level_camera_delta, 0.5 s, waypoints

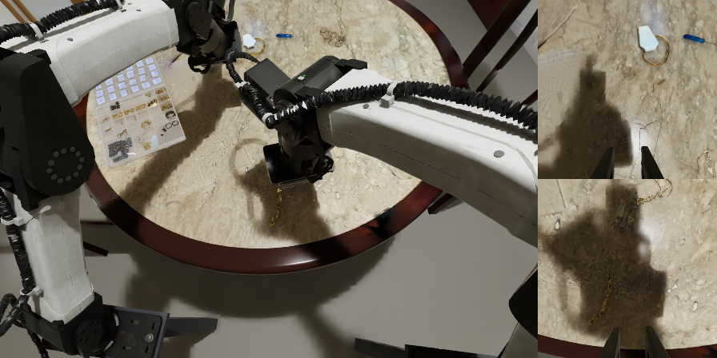R 21 467 238, -4 99 13, 97 1 23, 20. L -124 427 527, 3 78 62, 99 -10 8, 22. Camera 549, -5 89 45, 100 6 0

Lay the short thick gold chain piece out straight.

R472520496499499497501 L421437413473524507506
